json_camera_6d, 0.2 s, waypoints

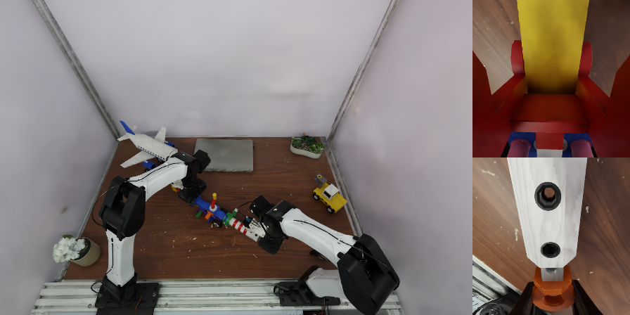R 125 321 819, -1 65 76, 55 -63 55, 36. L -173 174 933, -2 63 77, 53 -65 55, 52. Camera 896, 1 -63 -78
{"right": {"position": [0.125, 0.321, 0.819], "rotation": [-0.835, -0.422, 0.354, 0.551, -0.629, 0.548], "gripper": 0.036}, "left": {"position": [-0.173, 0.174, 0.933], "rotation": [-0.850, -0.417, 0.320, 0.526, -0.651, 0.548], "gripper": 0.052}}

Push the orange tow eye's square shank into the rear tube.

{"right": {"position": [0.114, 0.315, 0.825], "rotation": [-0.836, -0.437, 0.332, 0.549, -0.636, 0.542], "gripper": 0.030}, "left": {"position": [-0.174, 0.173, 0.934], "rotation": [-0.853, -0.413, 0.318, 0.521, -0.651, 0.552], "gripper": 0.038}}
